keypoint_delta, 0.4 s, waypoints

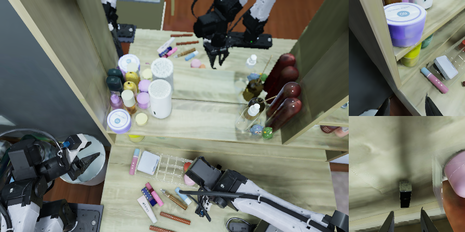R 147 843 145, 9 93 35, -88 -8 46, 31. L -245 755 210, 66 48 57, 65 0 -76, 41. Camera 896, 1 92 40, 100 -1 0

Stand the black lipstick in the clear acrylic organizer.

R490535509518499482511506490 L500500500497500503503501496
